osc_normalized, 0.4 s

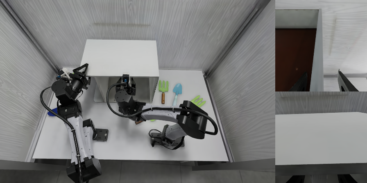R 255 31 263, 100 6 -5, 5 -100 -3, 51. L 254 225 322, 96 -28 1, -1 0 100, 49. Camera -183 -45 904, 49 2 -87, 7 -100 2

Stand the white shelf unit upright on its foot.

[0.058, 0.002, 0.002, 0.007, -0.042, 0.007, -0.10, 0.001, 0.000, -0.001, 0.000, 0.000, 0.000, -0.10]
